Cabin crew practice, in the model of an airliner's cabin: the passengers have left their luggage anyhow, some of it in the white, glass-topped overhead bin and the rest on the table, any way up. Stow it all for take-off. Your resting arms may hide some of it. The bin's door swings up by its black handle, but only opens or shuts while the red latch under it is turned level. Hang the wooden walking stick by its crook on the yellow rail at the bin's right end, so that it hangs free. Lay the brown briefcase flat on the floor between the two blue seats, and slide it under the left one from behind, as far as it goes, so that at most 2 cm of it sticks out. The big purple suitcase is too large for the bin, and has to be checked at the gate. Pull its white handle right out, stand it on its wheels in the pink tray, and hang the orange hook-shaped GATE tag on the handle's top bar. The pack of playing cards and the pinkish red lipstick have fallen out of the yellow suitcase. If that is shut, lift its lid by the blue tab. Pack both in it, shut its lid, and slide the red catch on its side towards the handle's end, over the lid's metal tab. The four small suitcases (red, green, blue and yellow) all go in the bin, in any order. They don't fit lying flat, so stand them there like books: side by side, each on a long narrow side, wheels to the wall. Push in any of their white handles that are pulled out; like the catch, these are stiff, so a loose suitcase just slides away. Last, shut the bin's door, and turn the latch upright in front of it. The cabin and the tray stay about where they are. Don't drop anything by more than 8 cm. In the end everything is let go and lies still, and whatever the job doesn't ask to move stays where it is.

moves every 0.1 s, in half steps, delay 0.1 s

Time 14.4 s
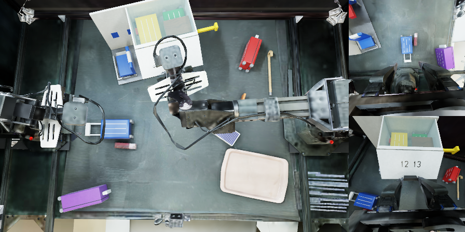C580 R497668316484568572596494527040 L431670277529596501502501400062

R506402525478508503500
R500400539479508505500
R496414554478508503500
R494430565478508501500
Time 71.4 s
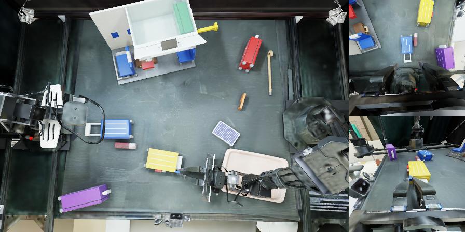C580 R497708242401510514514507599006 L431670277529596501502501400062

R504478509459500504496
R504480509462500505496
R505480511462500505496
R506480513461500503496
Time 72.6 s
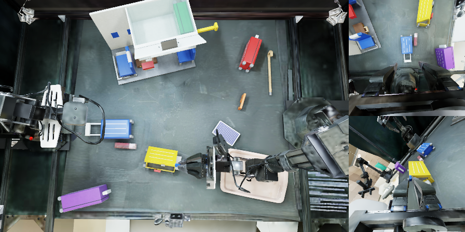C580 R497699247400506508509575565006 L431670277529596501502501400062

R508488521465500505496
R508488521465498505496
R509490523465498505496
R509490523465500505496
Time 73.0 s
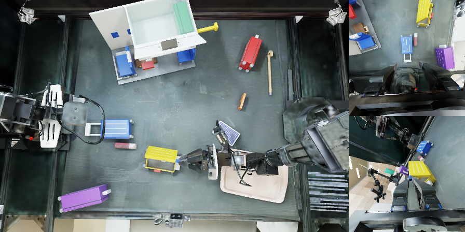C580 R497697250400504506506589545006 L431670277529596501502501400062

R510492525465500505496
R511492522465500505496
R509492523465498505496
R509496523466498507496
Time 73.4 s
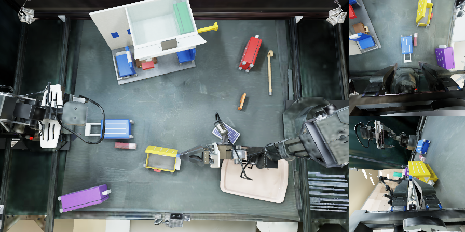C580 R498696254400501505502598520005 L431670277529596501502501400062

R509500523467500506496
R509504516481500504496
R508506511484500502496
R508508514480500502496
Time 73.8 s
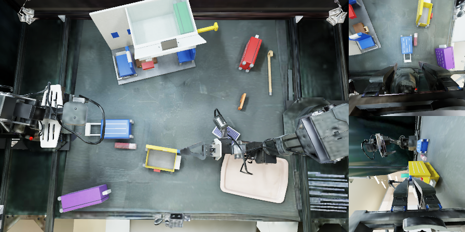C580 R498695257400498505498600500005 L431670277529596501502501400062

R507508517480500502496
R510510518478500501496
R509512516478498501496
R509512513483498500496
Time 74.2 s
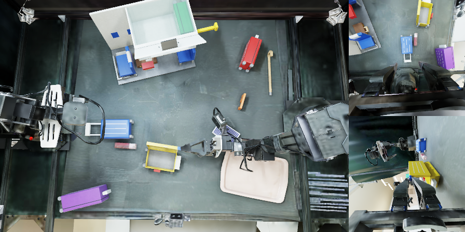C580 R498696259400497505496599484005 L431670277529596501502501400062

R509510509492500499496
R508508504
R507508500
R507508503
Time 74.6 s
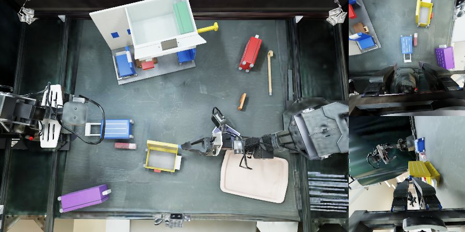C580 R499696260400496505495597477005 L431670277529596501502501400062

R506506501
R507506500
R506506501
R503504500
hold
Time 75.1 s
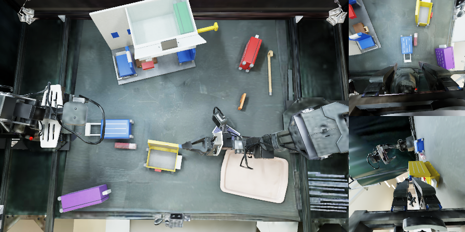C580 R499697260400497505496597478005 L431670277529596501502501400062

hold
hold
R502502499502500499514
R502500499500500500514
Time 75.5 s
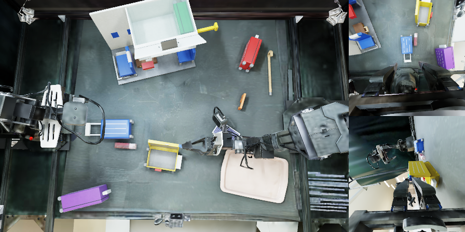C580 R499697260400497505496598479007 L431670277529596501502501400062

R499500498500500500510
hold
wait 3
R525498497
R546496492500498500500
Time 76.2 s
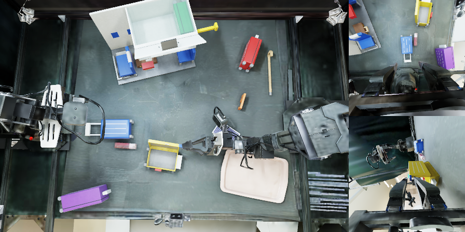C580 R500697260400498506496598479017 L431670277529596501502501400062

R557482497501498494500
R555470508501500487500
R548484544510506469500
R547508574520510452500
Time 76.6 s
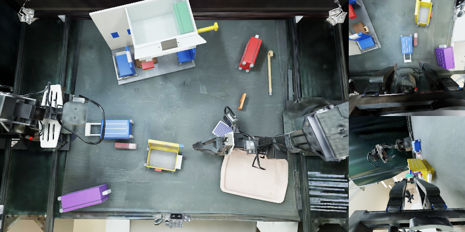C580 R509696260400505505504598481017 L431670277529596501502501400062

R555530606526514443500
R564542622528514439500
R578542621528512439500
R587540620523510439500
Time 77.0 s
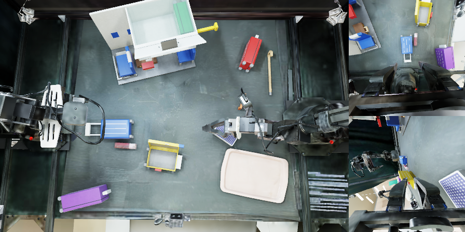C580 R520702278408537515537593496017 L431670277529596501502501400062

R596534611520508442506
R600530608519506443506
R608524598514506444505
R613520591510506441500
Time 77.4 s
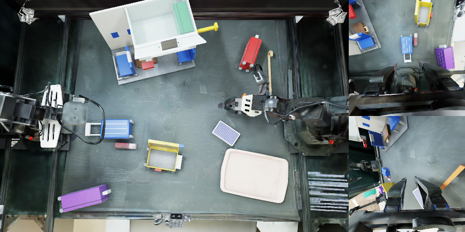C580 R538707298427564526567574506023 L431670277529596501502501400062

R616512585503504442500
R616506582499504442500
R617496572490504444500
R618488566484504443500
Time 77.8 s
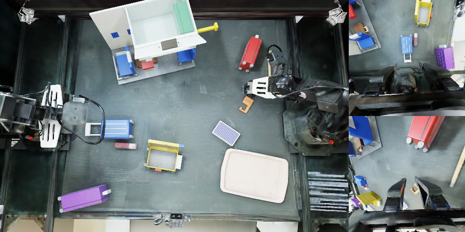C580 R561711313456585528590544508024 L431670277529596501502501400062

R611482561476502446505
R605476558470502447505
R585478551468502459500
R567478546470502467500
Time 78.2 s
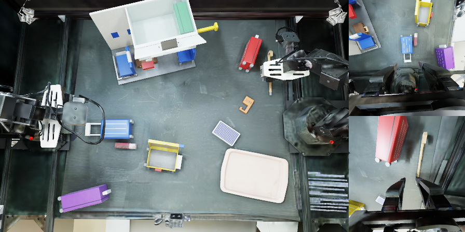C580 R581708321487598514599513505028 L431670277529596501502501400062

R536482543482500481500
R517488542492500489500
R505492531
R499494520
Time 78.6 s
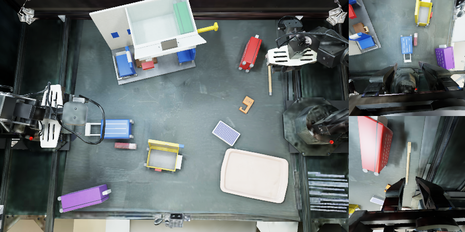C580 R588706327499600503600501506028 L431670277529596501502501400062

R499496513
R499496513
R500496510
R499498506
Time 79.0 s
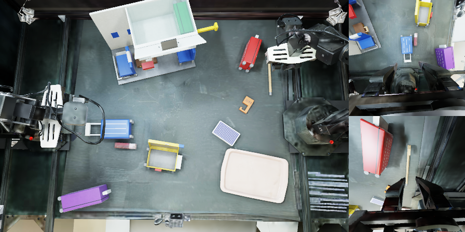C580 R588706328499600503600500505028 L431670277529596501502501400062

hold
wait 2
R491516501503508500500
R484530502504512499500
R482536498504512499500
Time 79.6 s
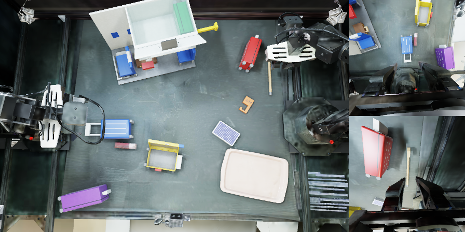C580 R587707330499600505600501501028 L431670277529596501502501400062

R489530491
R495526489
R504528488
R505526487
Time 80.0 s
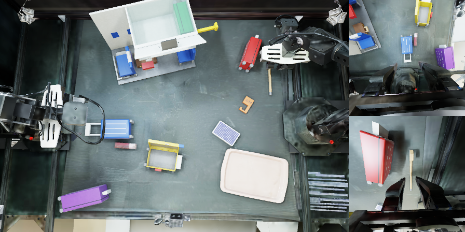C580 R585711330499600507600501496028 L431670277529596501502501400062

R505524487
R502524486498498497500
R504524488
R504524485495498496500
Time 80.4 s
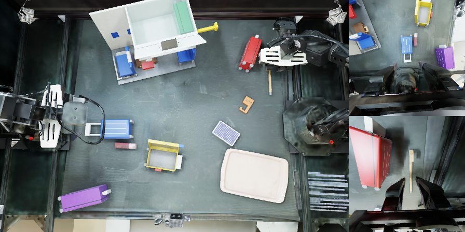C580 R585714330500600507600500496028 L431670277529596501502501400062

R505518487
R504512488
R504506488
R504506488
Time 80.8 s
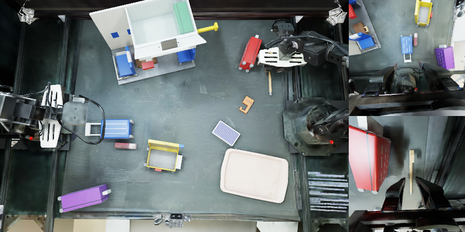C580 R586716330501600506600499496028 L431670277529596501502501400062

R504506488
R504506488
R503504490
R501502494
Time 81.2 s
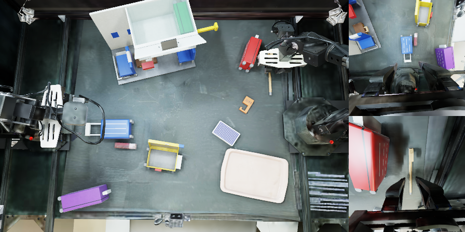C580 R586717329501600505600499496028 L431670277529596501502501400062

hold
hold
hold
hold
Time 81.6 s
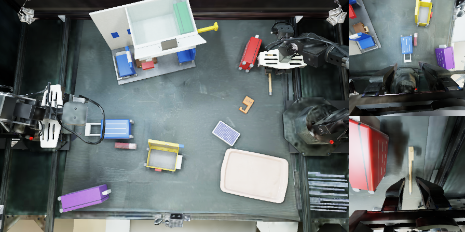C580 R586717328501600504600499497028 L431670277529596501502501400062

hold
R500500500500500500472
R500500500500500500472
R500498500500500500485
hold
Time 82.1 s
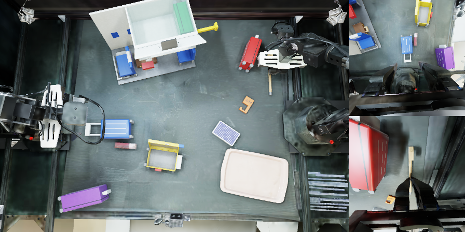C580 R586717328501600504600499497000 L431670277529596501502501400062

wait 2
R505470494496500498500
R510444486494500495500
R499426498501498502500
R486422515510496508500
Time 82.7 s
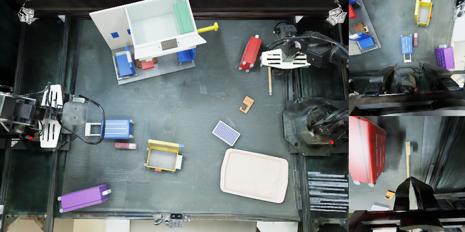C580 R588712326503600502600497497000 L431670277529596501502501400062

R464426533524488520500
R451430542534482530500
R436428548545476539500
R429428548550474543500
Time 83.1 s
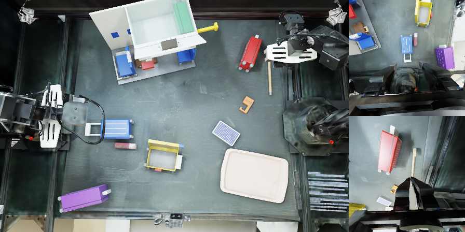C580 R582699331490598515599509505000 L431670277529596501502501400062

R425428543553472541500
R424428539554472538500
R423428537555474537500
R423430537557478536500
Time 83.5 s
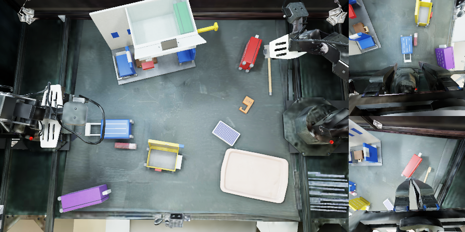C580 R568687339462583541592527529000 L431670277529596501502501400062

R423436537557482533500
R422440535559484532500
R428448533561488528500
R433458533559494525500
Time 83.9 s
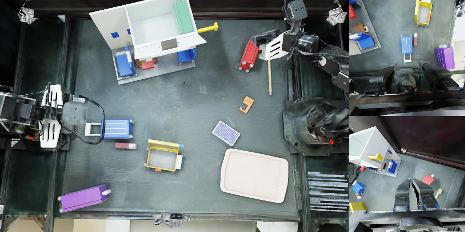C580 R554675345442555560581531550000 L431670277529596501502501400062

R437472529557500519500
R441482527553508516500
R447496525550512511500
R448502524551514506500
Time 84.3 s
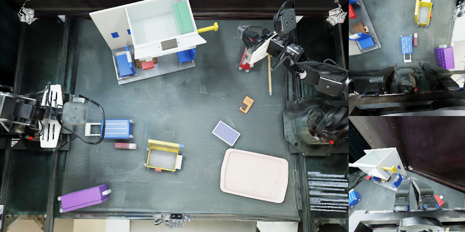C580 R543668350436524573577520561000 L431670277529596501502501400062

R455516519543514499500
R455520517538514495500
R464526515521510492500
R472528512511506492500
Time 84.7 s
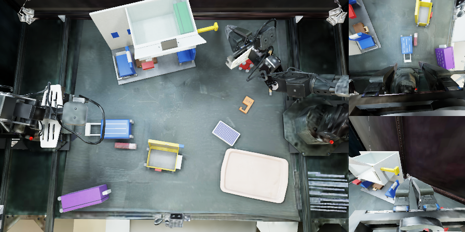C580 R535671353442506581581504558000 L431670277529596501502501400062

R485520510504504495500
R490504507
R493496505
R493496505
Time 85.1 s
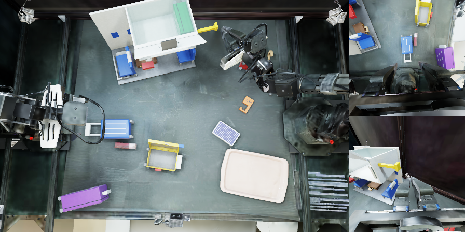C580 R533675354444506583583501556000 L431670277529596501502501400062

R492494503
R493494505
R495496503
R497498502
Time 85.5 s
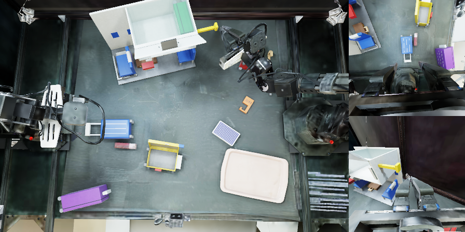C580 R533674354444505583583500556000 L431670277529596501502501400062

hold
hold
hold
R514512454491502487500
R526524406480506472500
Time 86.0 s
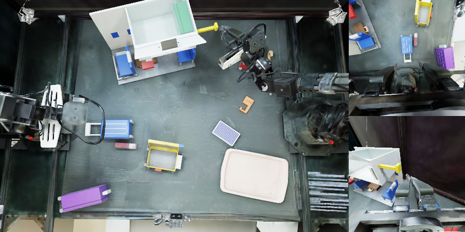C580 R533674354445506583583499555000 L431670277529596501502501400062

R542526382469506473500
R558526388459508480500
R571528406450510489500
R570528409445508495500
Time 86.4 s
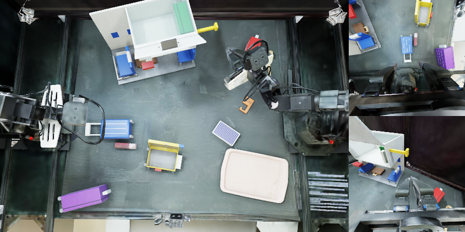C580 R539678336450528582585495553000 L431670277529596501502501400062

R564528413443500506514
R558528420444496515505
R552528434452494526500
R549530444459490532500
